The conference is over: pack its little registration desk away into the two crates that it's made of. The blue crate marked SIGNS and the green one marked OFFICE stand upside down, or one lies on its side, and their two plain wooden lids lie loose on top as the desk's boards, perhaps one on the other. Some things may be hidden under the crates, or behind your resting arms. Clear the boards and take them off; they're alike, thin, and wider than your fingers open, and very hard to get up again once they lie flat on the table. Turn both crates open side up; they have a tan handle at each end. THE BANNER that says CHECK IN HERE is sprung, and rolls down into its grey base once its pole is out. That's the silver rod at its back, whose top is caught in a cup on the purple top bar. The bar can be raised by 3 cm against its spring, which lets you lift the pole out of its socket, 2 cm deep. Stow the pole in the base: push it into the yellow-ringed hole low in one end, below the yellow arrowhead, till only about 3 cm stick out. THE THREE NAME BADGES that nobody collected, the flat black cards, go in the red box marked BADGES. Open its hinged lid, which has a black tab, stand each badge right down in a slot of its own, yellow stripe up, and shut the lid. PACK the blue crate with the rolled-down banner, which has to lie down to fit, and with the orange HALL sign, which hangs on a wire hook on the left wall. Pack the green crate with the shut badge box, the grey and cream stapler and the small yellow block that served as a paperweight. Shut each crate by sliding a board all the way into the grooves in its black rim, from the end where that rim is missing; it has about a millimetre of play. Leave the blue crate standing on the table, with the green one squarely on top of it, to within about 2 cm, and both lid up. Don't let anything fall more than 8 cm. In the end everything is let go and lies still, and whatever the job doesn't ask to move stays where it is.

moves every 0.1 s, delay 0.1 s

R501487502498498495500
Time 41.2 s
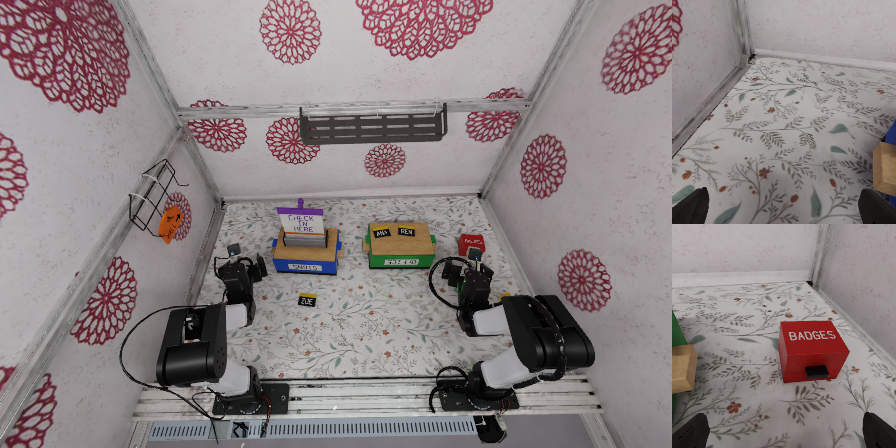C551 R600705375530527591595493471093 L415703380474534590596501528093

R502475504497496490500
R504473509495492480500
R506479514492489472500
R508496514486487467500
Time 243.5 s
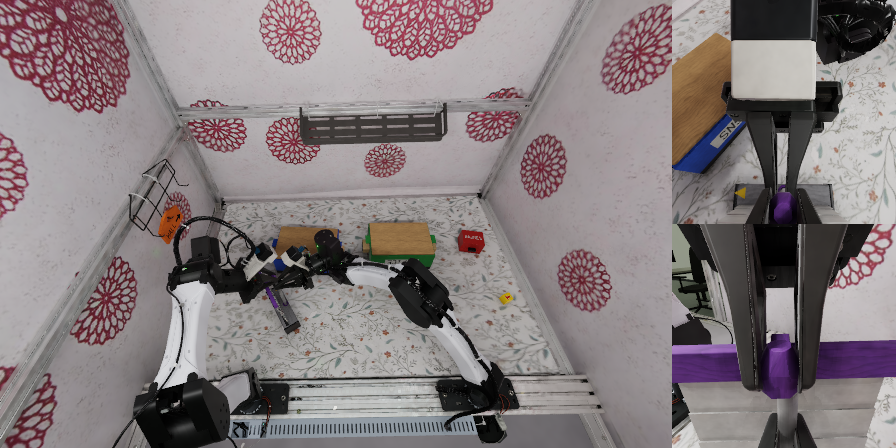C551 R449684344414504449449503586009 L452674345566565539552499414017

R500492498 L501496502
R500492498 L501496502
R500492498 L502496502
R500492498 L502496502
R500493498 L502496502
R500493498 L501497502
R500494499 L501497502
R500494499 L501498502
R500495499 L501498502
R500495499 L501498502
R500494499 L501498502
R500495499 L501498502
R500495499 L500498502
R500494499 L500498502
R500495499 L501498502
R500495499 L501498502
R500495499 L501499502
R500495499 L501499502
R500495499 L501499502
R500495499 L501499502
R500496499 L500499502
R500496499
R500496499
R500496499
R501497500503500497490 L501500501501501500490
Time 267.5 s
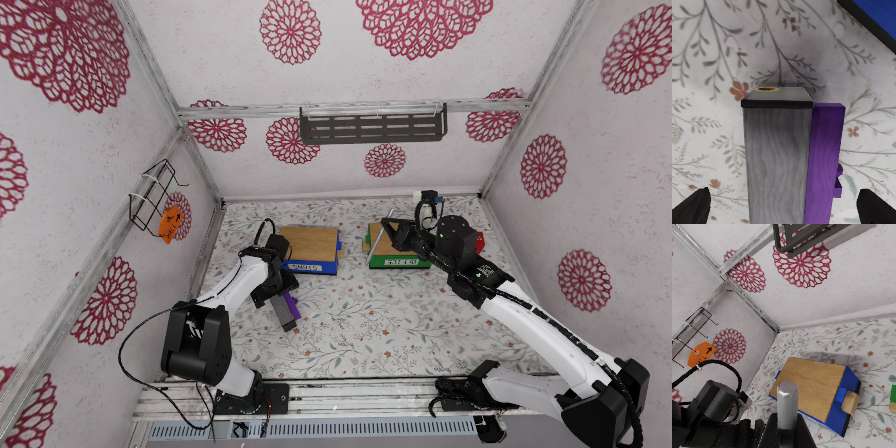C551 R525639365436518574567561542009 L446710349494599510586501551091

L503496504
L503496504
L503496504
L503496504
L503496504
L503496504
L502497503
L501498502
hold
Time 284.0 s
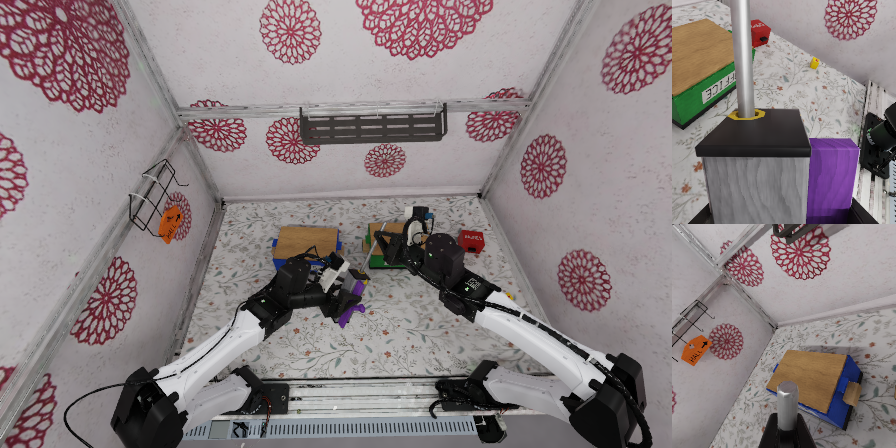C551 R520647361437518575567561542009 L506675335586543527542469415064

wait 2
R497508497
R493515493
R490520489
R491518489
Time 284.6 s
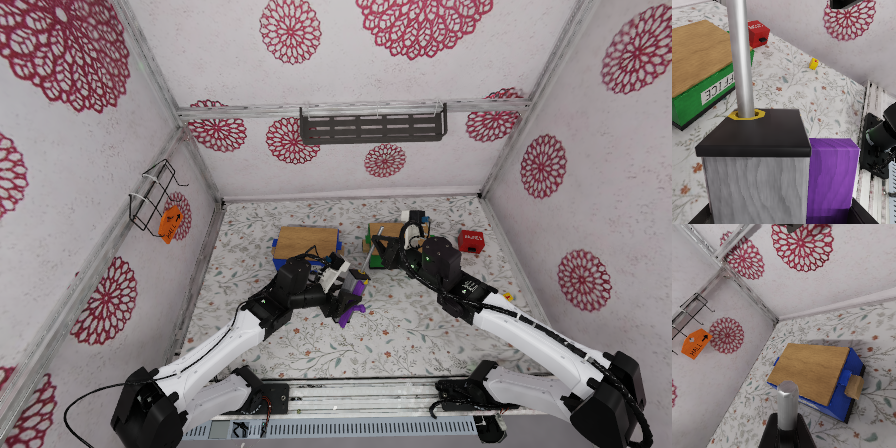C551 R518652359435520574567561542009 L506675335586543527542468415064

R492517489
R492518489
R492517489
R493515491
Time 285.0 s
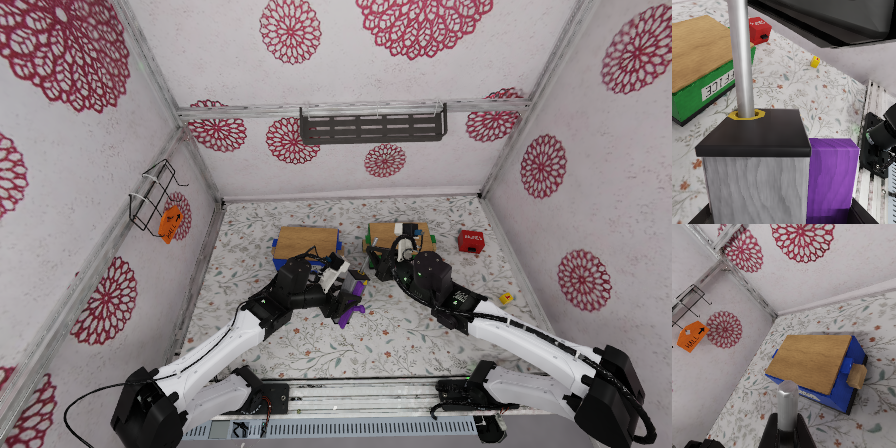C551 R515658355436519574567561542009 L506676335586543527543468416064

R494512492
R496508496
R496508496
R496508497
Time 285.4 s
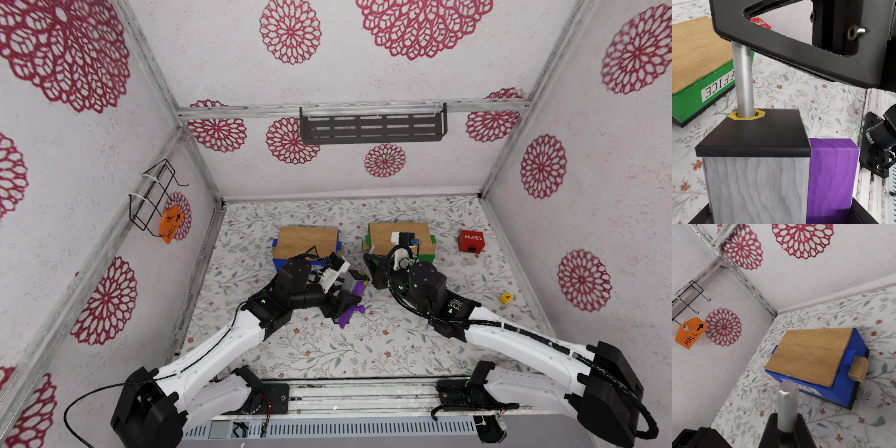C551 R513661353436518575567561542009 L506675335586543527543468415064

R496509496
R495509496
R495510495
R495510496
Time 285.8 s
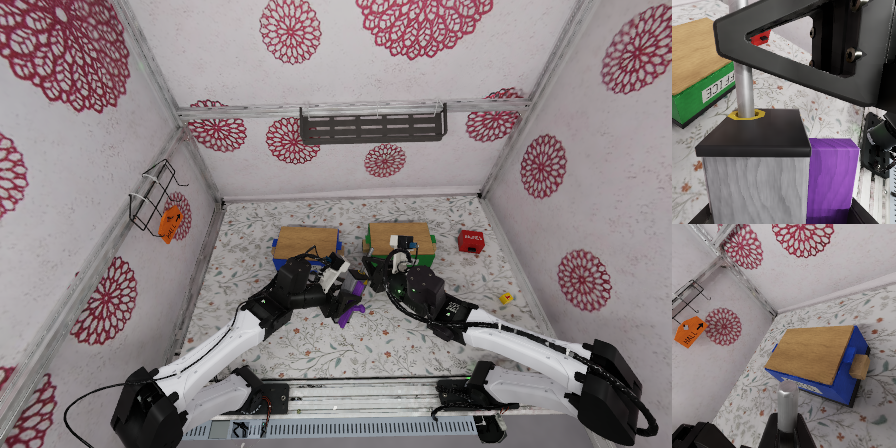C551 R512663352437518575567561542009 L506675335586543527543469415064

R496508497
R497506498
R498504499
R498504499
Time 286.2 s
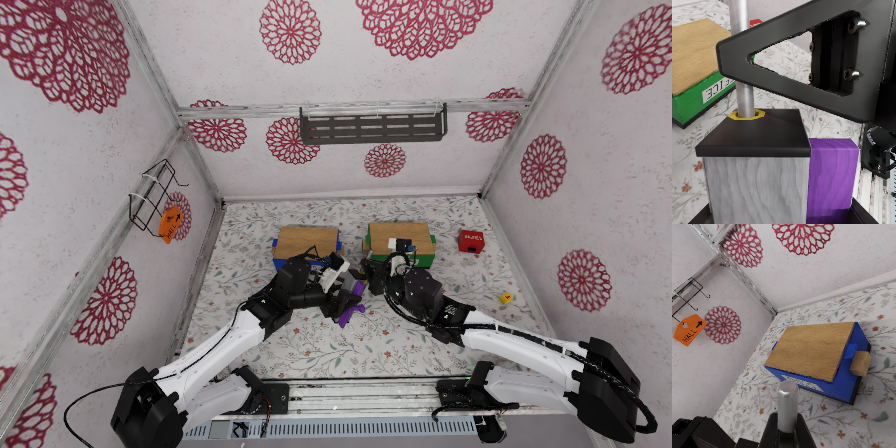C551 R512664351437518575567561542009 L506675335586543528543469415064

R499504499
R499504499
R499504500
R499504500
R498503500
R499504500
R499504500
R499504500
R499503500
R498503499
R499503499
R499503500
R499503500
R499503500
R499503500
R499504499
R499503499
R499503500
R499503500
R499503500
R499503500
R499503500499499500514
R499503499499499500510
R500502499499500500507
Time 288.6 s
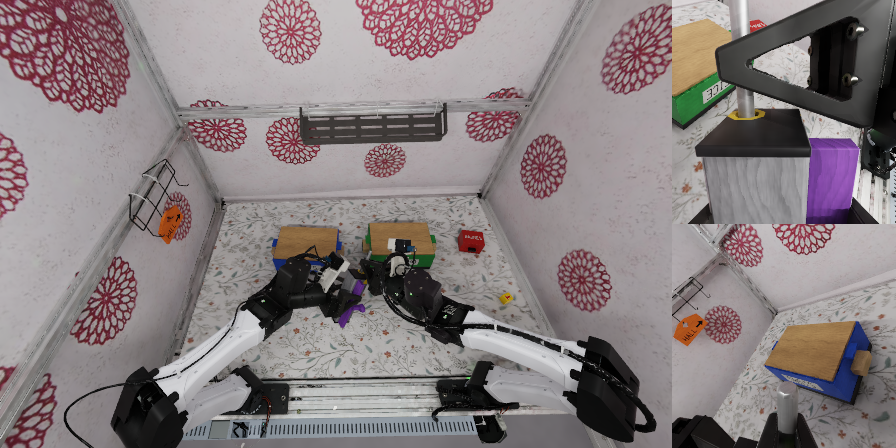C551 R511664351436518575567561542020 L506674334587541526541468414064

L498503502
R501502499 L497503503
R501502499 L497503503
R501502499 L497503503
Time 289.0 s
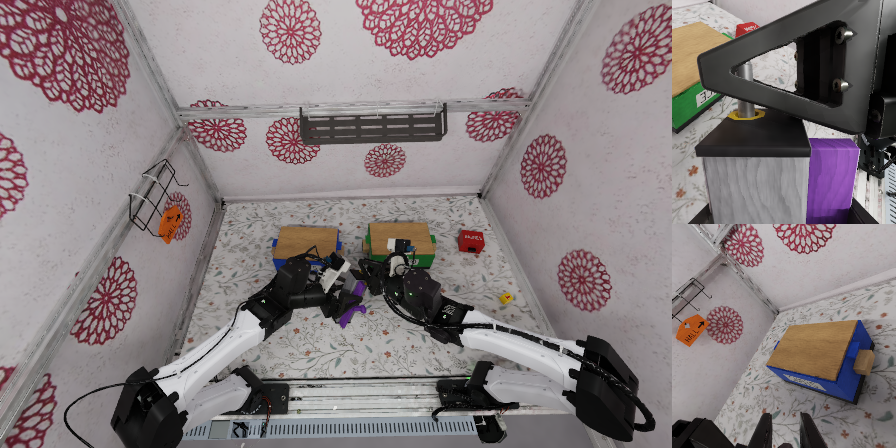C551 R511664351436518575566562542018 L506674334587541526540468414064

R504497502 L497503503
R506492505 L497503503
R509488508 L497503503
R510483509 L498503503
R511477511 L498503502
R512471511 L498503502
R511473509503501501500 L497503502
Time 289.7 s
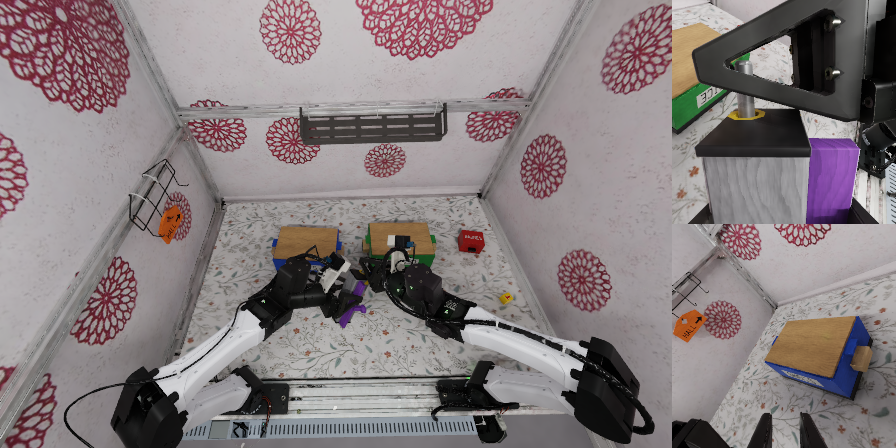C551 R512663354435521573566563541018 L506674334587541526540469414064

R510477506504501501500 L498504502
R508481503504501500500 L498504501
R507482503504502500500 L498504501
R507482503504502500500 L497504502
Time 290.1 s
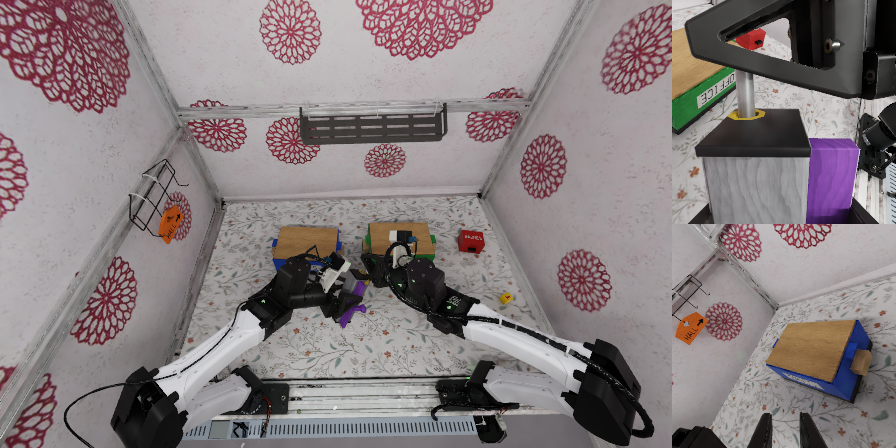C551 R513662354434522572566563541018 L506674334587541526540469414064

R507482503505502501500 L497504502
R507482503505502501500 L498504502
R507482504505502501500 L498504501
R507482503505502501500 L498504501
R507482503505502501500 L498504502
R507482503505502501500 L498504502
R507482503505502501500 L497504502
R507482504505502501500 L497504502
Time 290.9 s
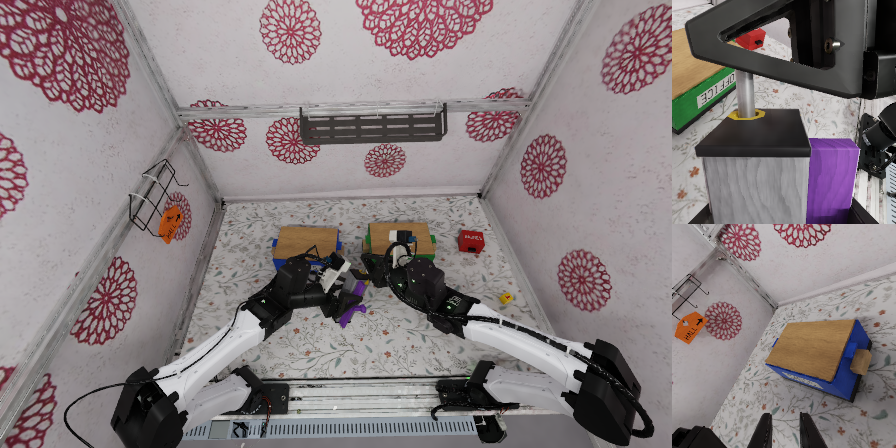C551 R513662354434522572566562541018 L506674334587541526540469414064

R507483503504502501500 L498504502
R505486503503501501500 L498504501
R503490502 L498504501
R502492502 L498504502
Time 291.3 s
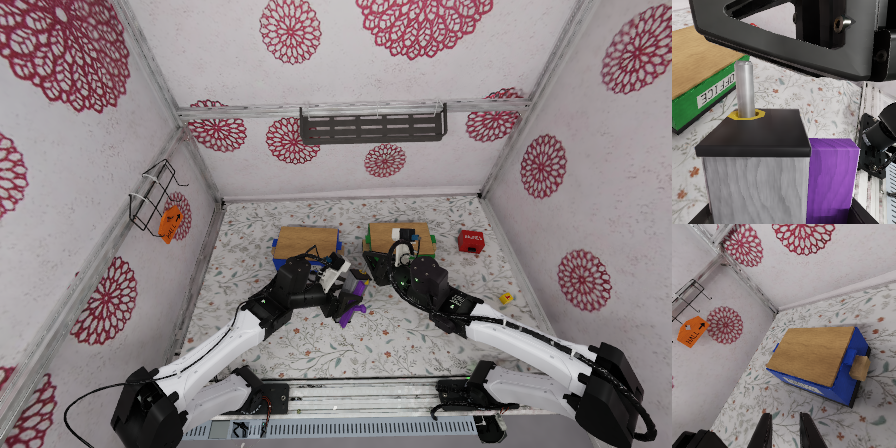C551 R514660355435520573567562542018 L506674334587541526540469414064

R501491501 L498504502
R501491501 L498504502
R501491501 L498504502
R501491501 L497504502
R501491501 L498504502
R501491501 L498504501
R501491501 L498503500
R501491501 L498504501
R501492501 L498503501
R502491502 L498504501
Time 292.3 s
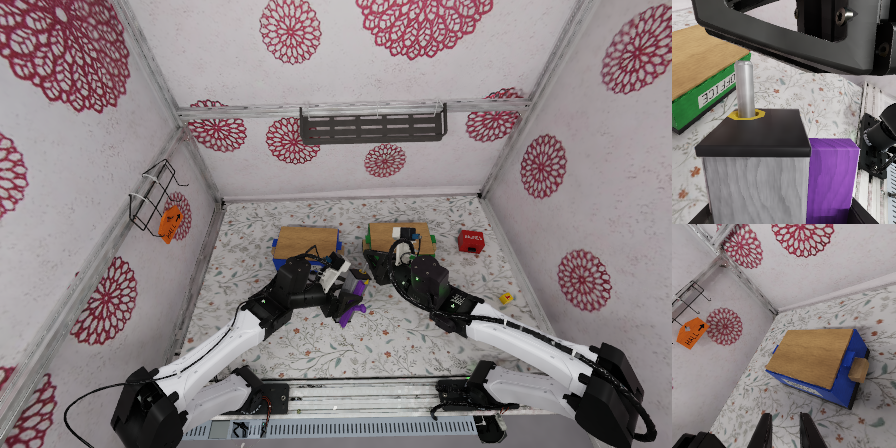C551 R514658355435519574566562542018 L506674334587541526541469414064

R503492503 L498503500
R503493504 L498503500
R503494503 L498503500
R502497501 L498503500
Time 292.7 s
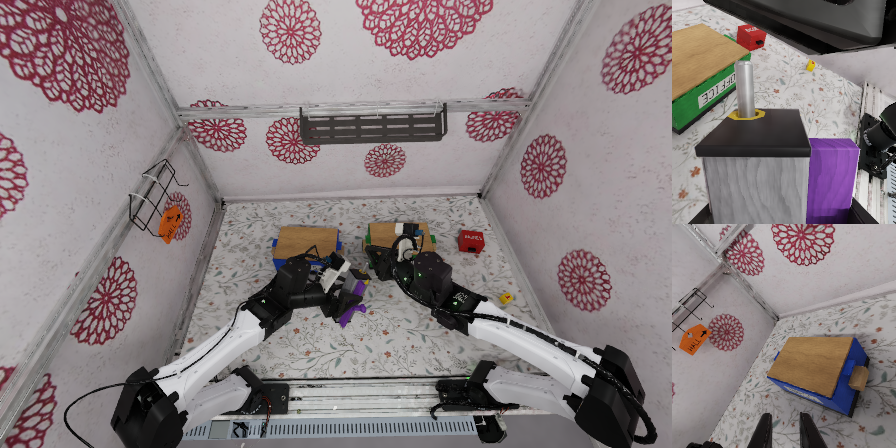C551 R516655357436518575566562542018 L506674334587541526541469414064

L498504500
L499503500
L499503500
L499503500
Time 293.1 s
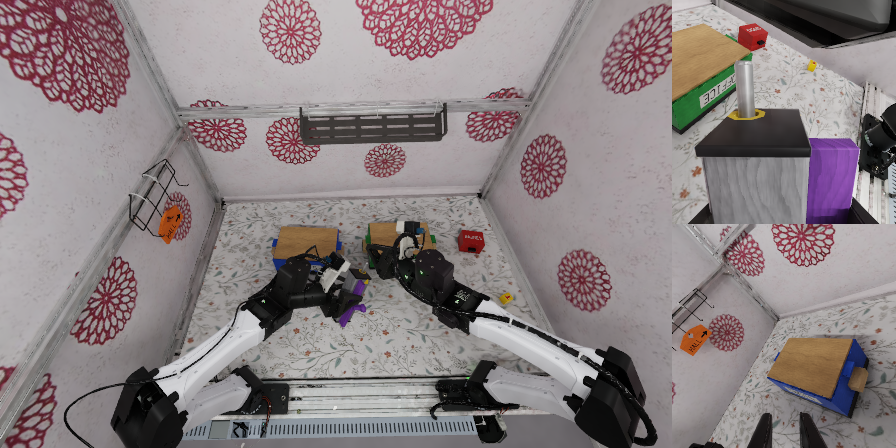C551 R516655357436518574566562542018 L506674335587541527541469414064

L498503500
L499503500
L499503499
L499503499
L499503499
L499503500
L499503500
L498503500
L499503499
L499503499
L499503499
L499503500
L499503499
L499503499
L499503500
L499503500
L499503499
L499503499
L499503500
L498503500
R499500500500500500483 L499503499
R500500501500501500483 L499503499
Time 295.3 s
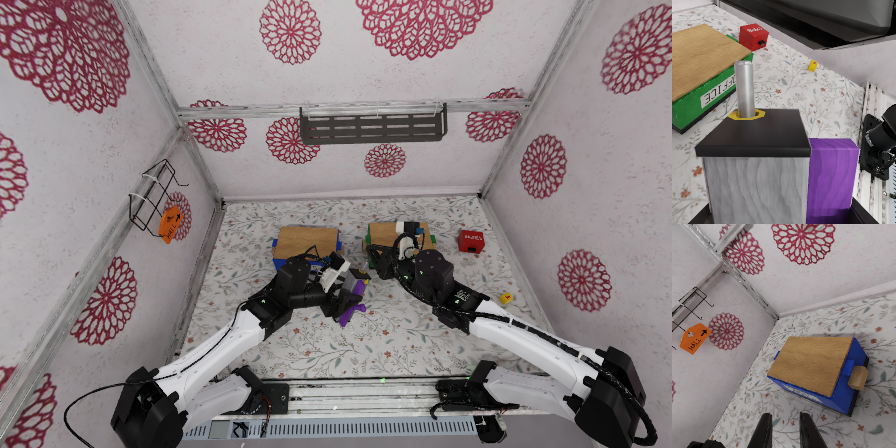C551 R516655357436519574566562542005 L506674335587541527541469414064

L499503499
L499503500
L499503499
L499503499
R497504498 L499503499
R496508496 L499503499
R495512495 L499503499
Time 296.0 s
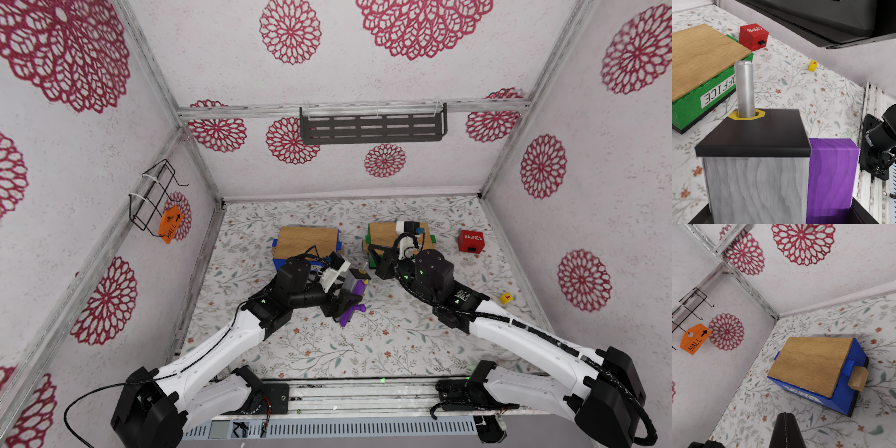C551 R516655356436518574567561542000 L506674335587541527541470414064

R493516493 L499503500
R494520493 L499503499
R495521494 L499502499
R497519496
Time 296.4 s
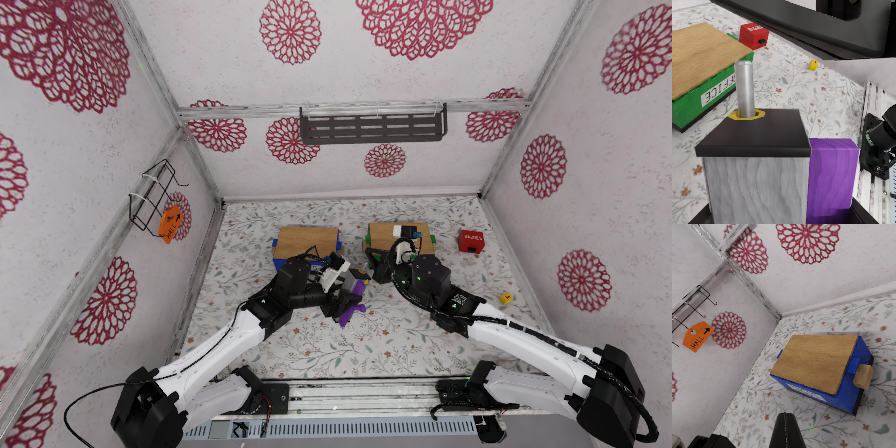C551 R514656354435517574566561544000 L506675335587542527542469414064

R497519497
R497520496
R496520496
R497519497
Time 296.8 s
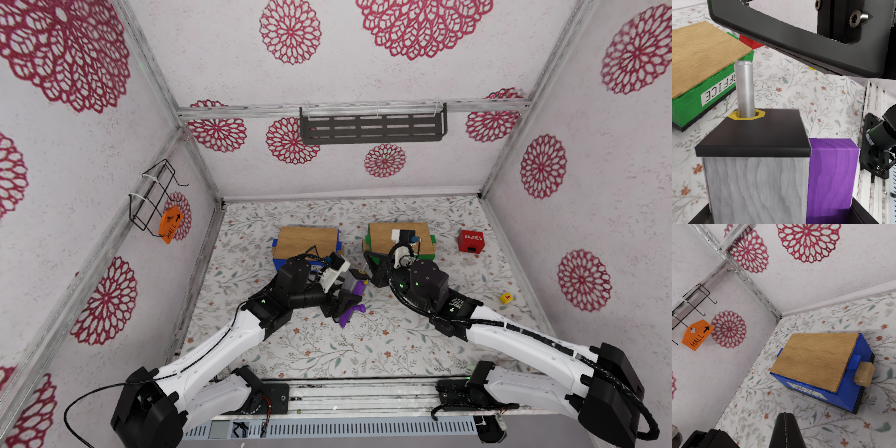C551 R513658353435516574566561544000 L506675335587542527542469415064

R498517499
R499516499
R499516499
R499516499497500499500
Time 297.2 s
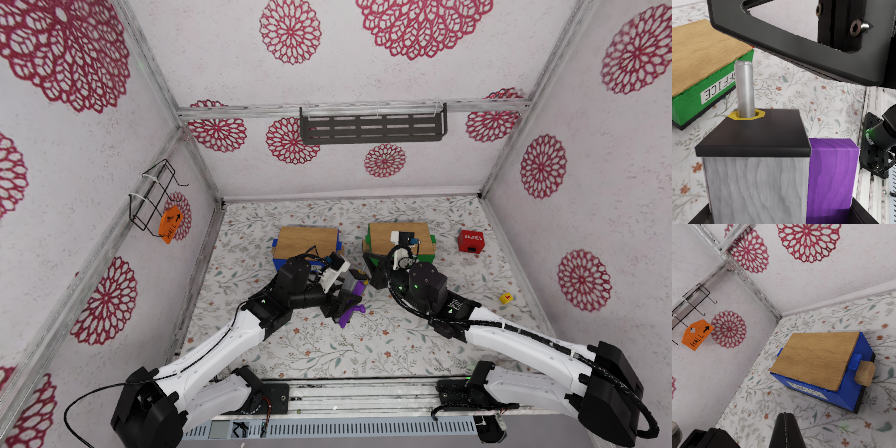C551 R513658353436516575566561544000 L506675335586542527542469415064

R499516499497500499500
R499516499497500499500
R499516499497500499500
R499516499497500499500
R499516499497500499500
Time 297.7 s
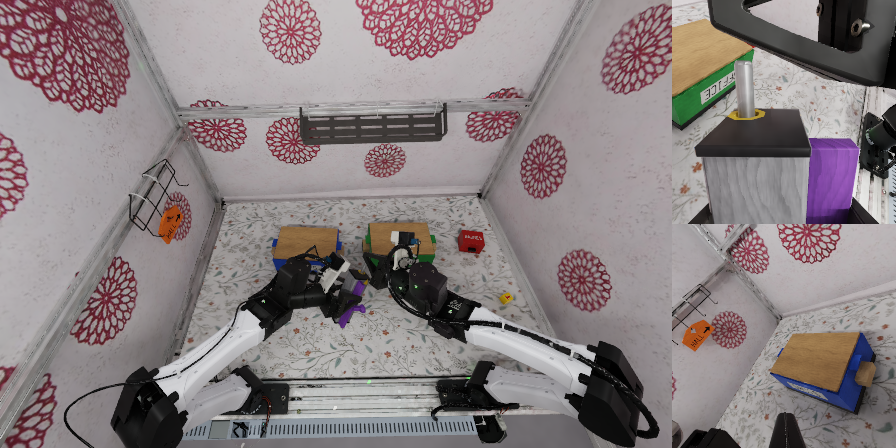C551 R513659353436516575566561544000 L506675335586542527542469415064

R499514499497500499500
R498508499
R499504499
R499504498
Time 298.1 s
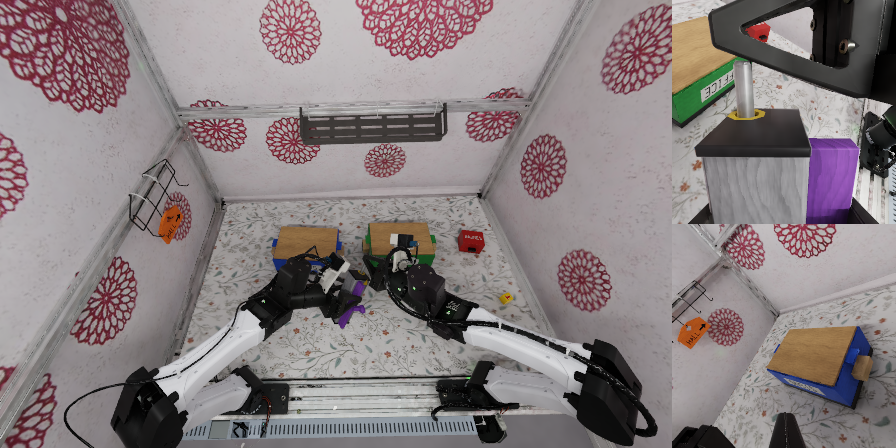C551 R513661353436517575566562543000 L506676335586543527542468415064

R499504498
R499504498
R499504499
R499504499
R499504499
R499504499
R499504499
R499504499
R499504499
R499504499
R499504499
R499504499
R499505498499499499524
R500505498499499499524
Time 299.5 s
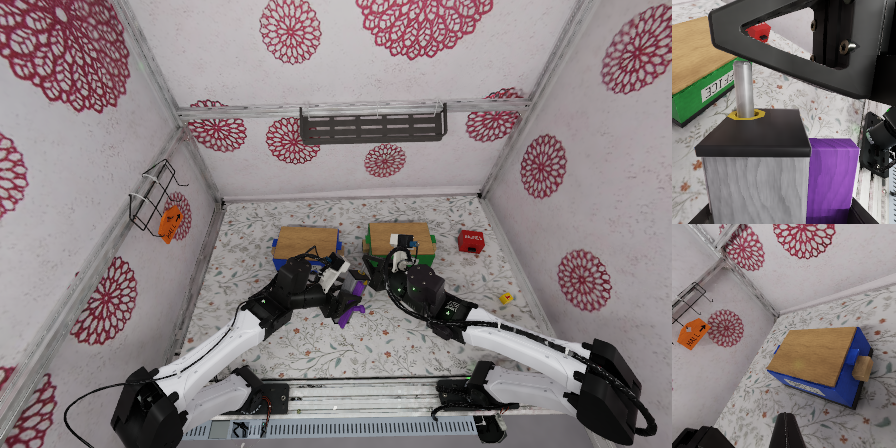C551 R512662352436517575566562542016 L506675335586543527543468415064

R510499494499499499517
R520485490
R533475487500502500500 L499502499
R541471487500504500500 L499503499
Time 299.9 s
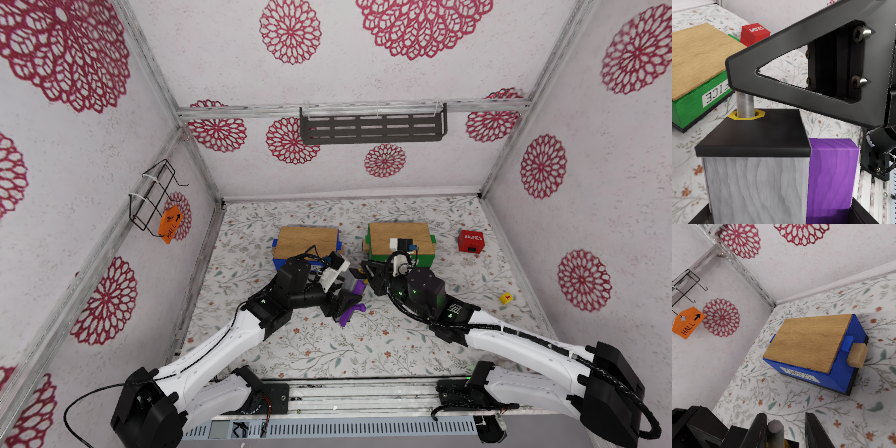C551 R515662349435520573567561542024 L506674335587542528542469415064

R554483490495509495500 L507510498498502507490
R562495492490512490500 L516518496498504513490
R570502492486515487500 L529531496497506523490
R575505490484517485500 L535542496496507531490
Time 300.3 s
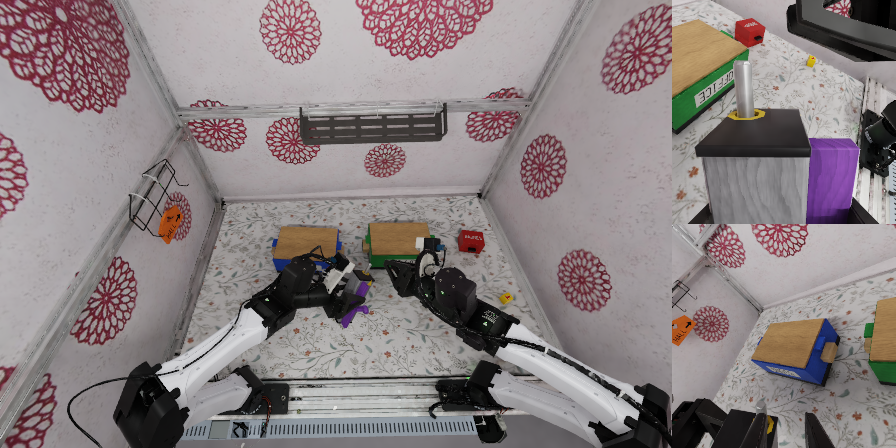C551 R533659347445529578575559531024 L512676333585547523539472412064

R577511488483517484500 L535551497496507537490
R578515486481517483500 L531556497496506541490
R578516483481516482500 L527558496497506543490
R576514481482514482500 L523560494497506544490
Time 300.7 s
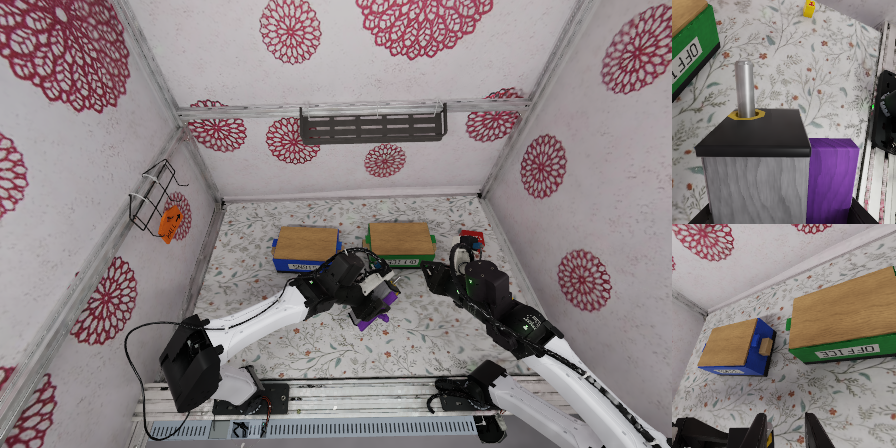C551 R562662345472552581587549498024 L531689332566574512535484408064

R574512479482513482500 L519560492497507545490
R571512478482512482500 L515561491497507547490
R568510479482510482500 L506555490497506544490
R567510480483509483500 L496550490496505541490
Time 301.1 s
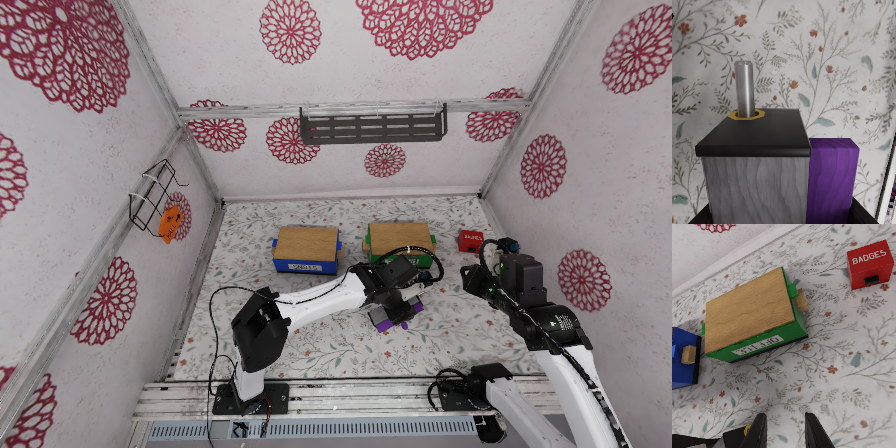C551 R584667342496567574590534473024 L547700331544589508529494405064

R566508481483509483500 L481541489496503535490
R565506482484508483500 L474533490496502531490
R556501486487506484500 L467525491497501526490
R549498489489504485500 L466520493497500522490
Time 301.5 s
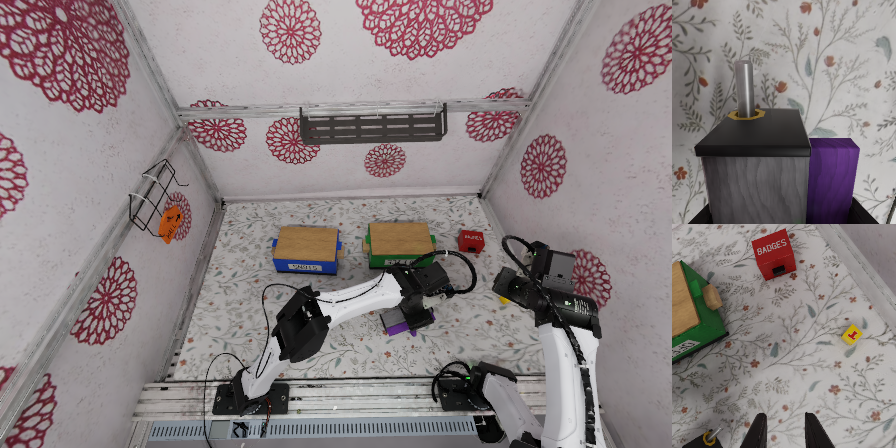C551 R606672337517580557587515453024 L551706329529596505525497403064

R536494492493502487500 L467518493497499519490
R529490493495502488500 L469518494497499517490
R519488495499501491500 L472517495497499516490
R513485496501501492500 L473517495498499515490
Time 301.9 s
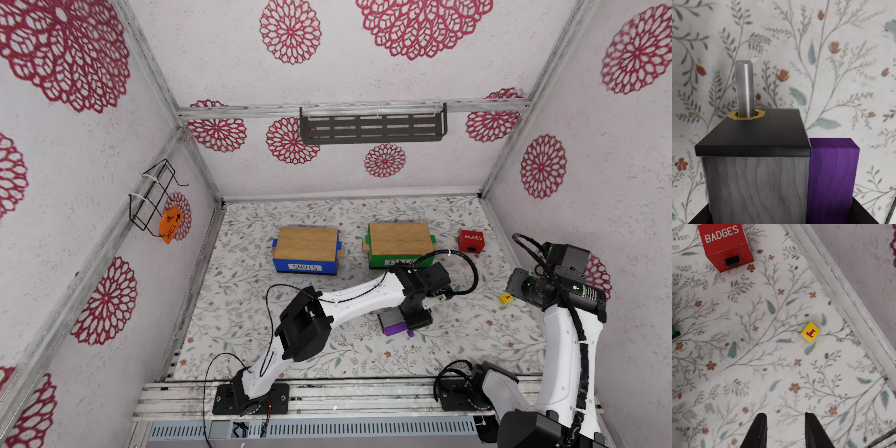C551 R615675336523584549587505450024 L550707329526596504525498403064

R508486497502500494500 L473517494498499515490
R507486498502500495500 L474517494498499515490
R506486498503500495500 L473517495497499515490
R506486498503501496500 L473517495497499515490
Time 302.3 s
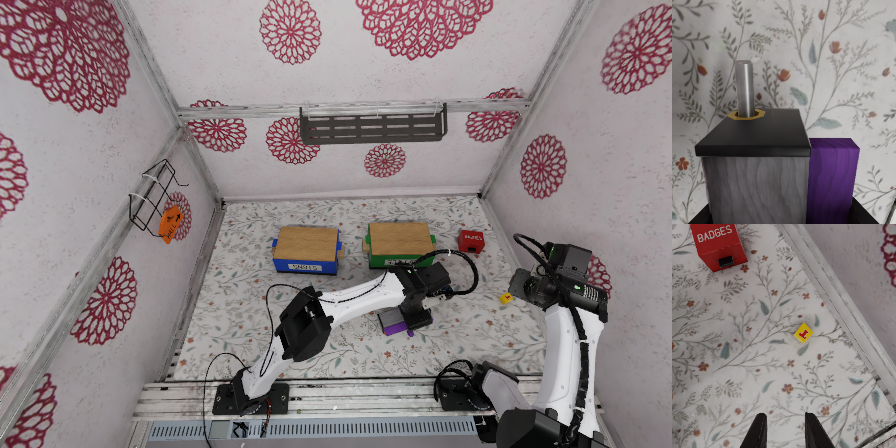C551 R615675335524584548587503451024 L550707329526596505525498403064

R506486499503501496500 L473517495497499515490
R506486499503501496500 L474517494497499515490
R506486499503501496500 L474517494497499515490
R506486499503501496500 L475516494497499514490
